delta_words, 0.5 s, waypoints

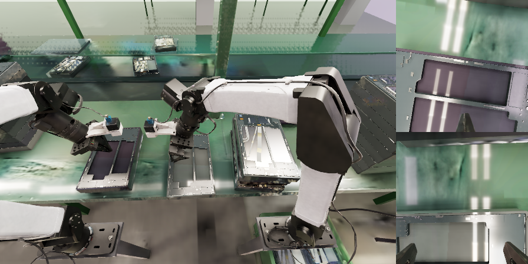R -77 460 315, -39 92 -4, -3 3 100, 94. L -295 449 299, 40 91 8, 19 0 -98, 0. Camera 557, 0 77 64, 100 -1 0

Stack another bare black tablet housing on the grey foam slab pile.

R right 143 down 20 near 11 tipaway 3 ccw 1 tipright 11 open 1 L right 142 down 36 near 7 tipaway 2 ccw 3 tipright 5
